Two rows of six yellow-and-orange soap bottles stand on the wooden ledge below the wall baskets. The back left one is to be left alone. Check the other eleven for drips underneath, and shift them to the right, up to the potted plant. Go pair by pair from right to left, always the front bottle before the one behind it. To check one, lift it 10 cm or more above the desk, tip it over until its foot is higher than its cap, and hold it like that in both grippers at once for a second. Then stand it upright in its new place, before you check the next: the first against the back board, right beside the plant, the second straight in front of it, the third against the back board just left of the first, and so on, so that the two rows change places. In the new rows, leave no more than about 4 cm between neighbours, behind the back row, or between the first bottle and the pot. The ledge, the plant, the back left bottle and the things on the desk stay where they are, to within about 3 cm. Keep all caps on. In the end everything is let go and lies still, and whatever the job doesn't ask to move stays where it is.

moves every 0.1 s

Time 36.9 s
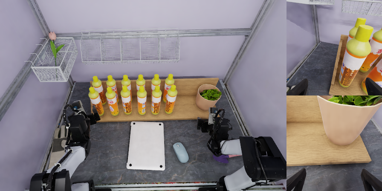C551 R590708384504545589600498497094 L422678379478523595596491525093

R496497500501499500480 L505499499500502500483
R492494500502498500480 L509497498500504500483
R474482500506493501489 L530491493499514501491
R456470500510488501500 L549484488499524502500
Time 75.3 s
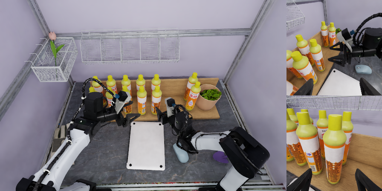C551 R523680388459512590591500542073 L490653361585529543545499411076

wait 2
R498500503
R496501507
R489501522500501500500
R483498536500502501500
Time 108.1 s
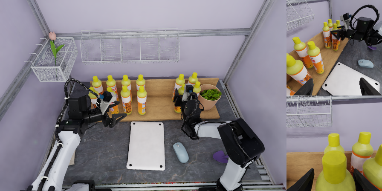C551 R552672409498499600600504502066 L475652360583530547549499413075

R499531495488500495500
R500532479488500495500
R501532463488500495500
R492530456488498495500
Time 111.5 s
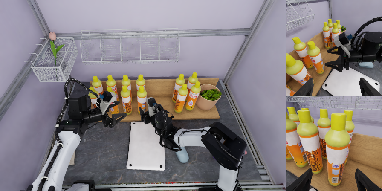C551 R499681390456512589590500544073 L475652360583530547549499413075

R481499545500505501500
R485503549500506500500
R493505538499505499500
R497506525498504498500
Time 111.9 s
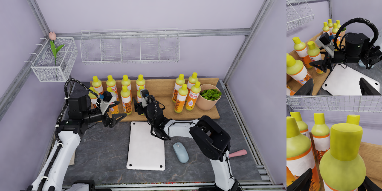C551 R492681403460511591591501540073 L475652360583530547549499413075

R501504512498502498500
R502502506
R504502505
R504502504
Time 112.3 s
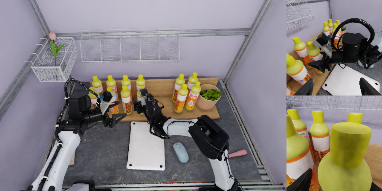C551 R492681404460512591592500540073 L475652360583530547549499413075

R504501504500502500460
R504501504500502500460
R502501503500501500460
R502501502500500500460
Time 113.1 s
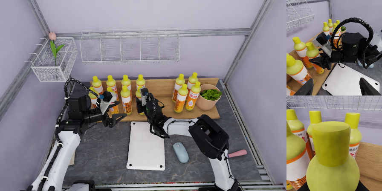C551 R492681405461512591592500539046 L475652360583530547549499413075

R501498500
R501495500501500500490
R501481500503500500490
R501465500504500501490
R501457499504500501490
R501449498504500502490
R507449486505500504490
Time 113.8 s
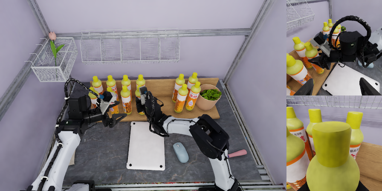C551 R492681406461517591592499539046 L475652360583530547549499413075

R513449474505501507490
R524449454501502521490
R534448440497504534490
R539446431490505551490
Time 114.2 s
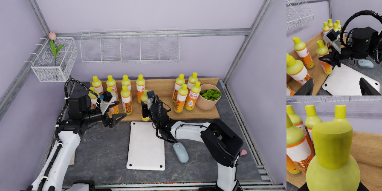C551 R501681394463523590593510536046 L475652360583530547549499413075

R540444430486506563490
R536443445482508572490
R532439461481511577490
R520438480482513580490
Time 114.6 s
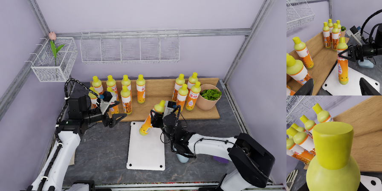C551 R513680377461528588577561515045 L475652360583530547549499413075

R510442490481514581490
R503449496481513581490
R501452496480513580490
R500451497485511572490
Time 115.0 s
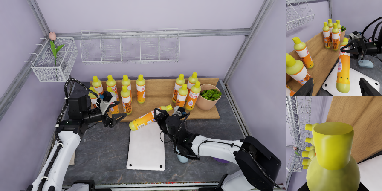C551 R514679375460528587528594482045 L475652360583530547549499413075

R500449497489510563490
R500448498497507548490
R500448498503504536490
R500447498508502527490
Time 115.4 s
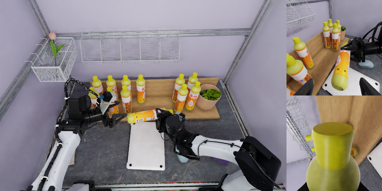C551 R514680375460529587497594467045 L475652360583530547549499413075

R500447498510501522490
R500447498511501519490
R500446498512501518490
R500447499512501516490
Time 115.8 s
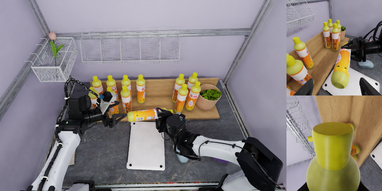C551 R515677375459527587490594467045 L475652360583530547549499413075

R500453499512500514490
R499463501510500511490
R498475502508500508490
R498486502505500505490
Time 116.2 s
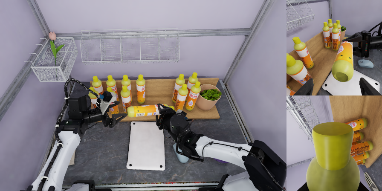C551 R515668375458517589481595473045 L475652360583530547549499413075

R499491501503500503490
R499495501
hold
hold
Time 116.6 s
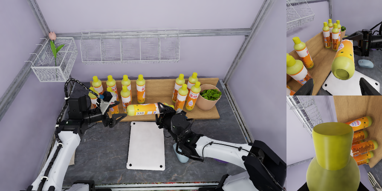C551 R515666375457514589479595476045 L475652360583530547549499413075

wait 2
R500502500
L503502499500501500500
L506504498500502500500
L520510499500507500500
L532515501500512500500
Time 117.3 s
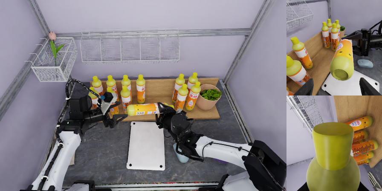C551 R515666375457513589479595476045 L478653360585529544546499411075

L541517506500515500500
L542518511500515500500
L531510510501511500500
L522498508504508499500
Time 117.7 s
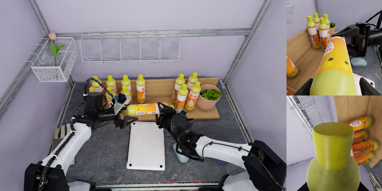C551 R515666375457513589479595476045 L489662361590532530534494406075

L511488506506505499460
L508487504507504498460
L506490503505503499476
R499502500 L506492502504503499490
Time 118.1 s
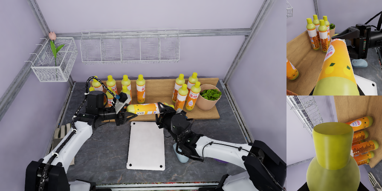C551 R515666375458513590479595476045 L490661362590532530533496406042

R499502500 L506492502504503499492
L506492502504503499492
R499502500 L506492501504503499492
R499502500 L505492501504503499490
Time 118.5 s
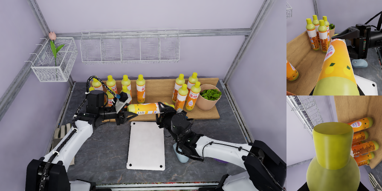C551 R515666375459513590479595476045 L490661363590532530533496406042

R498502499 L504492500504502499490
R498502499 L503493499503502499490
R497502499 L502493499503502499490
R497502499 L502493499503502499490
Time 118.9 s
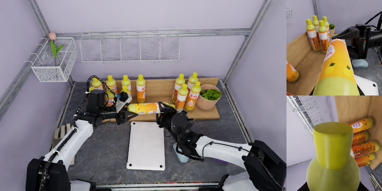C551 R516665376459513590478595477045 L490660363590531529532497405042

R497503499 L502494499503501499490
R497503498 L502495499
R497504498 L502495499
R497504498 L502495499
R497504498 L501495499
R497504498 L501496499
R497504498 L501495499
R497504498 L501496499
R497504498 L501496499
R497504498 L501496499
R497504498 L501496499
R497504498 L501496499501501499535
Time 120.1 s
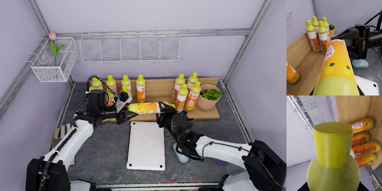C551 R516665376459513590478595477045 L491660363591530529531499405047

R497504498 L501496499501501499535
R498503499 L499499499499500500523
R502498502 L493510501495496502500
R505493504503503502490 L492515501492495503500
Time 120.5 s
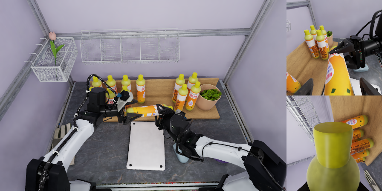C551 R513668374455517588482594472045 L493655363593526527527504404076

R505492505503504502490 L493515501492496503500
R505492504503504502490 L491515500493496503500
R505492504503503501490 L490513500494496502500
R504492504508502493490 L476505495496497502500
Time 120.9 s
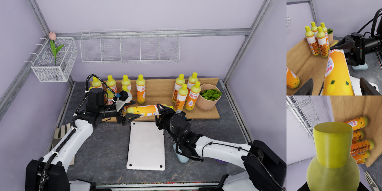C551 R514668374457516589482595474045 L491657363592528528529501404076

R503493503511502483490 L463498489497498501500
R504495502517505466490 L454492485498497501500
R507497501520508452490 L454486481498498500500
R508498504521512442490 L472486484499496499500
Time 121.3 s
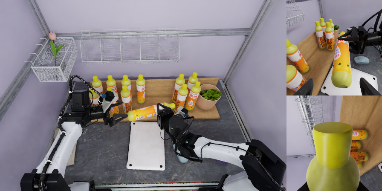C551 R516668375465515593513599489045 L475654361588530537538501408076

R511495509521514436490 L487491488499494499500
R517494527518517433490 L500497493498492498500
R522494542516519431490 L503503500497490498500
R526495555511519429490 L502506506496490499500
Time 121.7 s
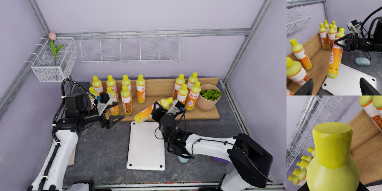C551 R518669383486513598569572500045 L474652358586529543544501410076

R530498563507519428490 L501505509497492500500
R532499565502519433490 L500503509498494500500
R529501563498517439490 L500504506499496500500
R523502561496513456490 L500504504
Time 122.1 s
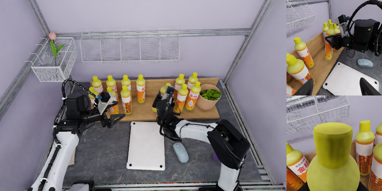C551 R526671404512509599597520486045 L473652359583529547549500413076

R519503560496508470490 L501504503
R516504557496504482490 L501503502
R513506553496501488490 L501502501
R506514538495498492490
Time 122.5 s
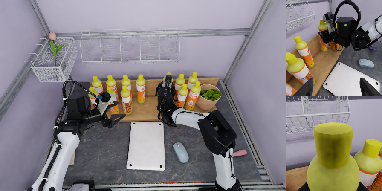C551 R533670421522506597597506478045 L474652360583529548550499413076

R499522524494496493490
R495525510494496494490
R493522504495496495490
R494512502496497496490
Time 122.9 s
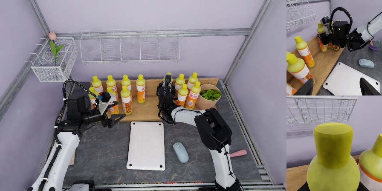C551 R534677427521508597598501479045 L474652360583529548550499414076

R496504501498498497490
R496502501498498498490
R496502501498498498490
R496502501498498498490
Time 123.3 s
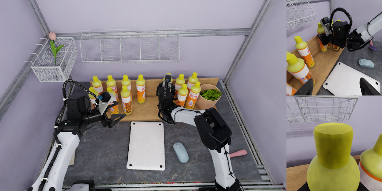C551 R534677427521508597598501479045 L474652360583529548550499414076

R496502501498498498490
R497502501498498498490
R497502500498499498490
R498502500
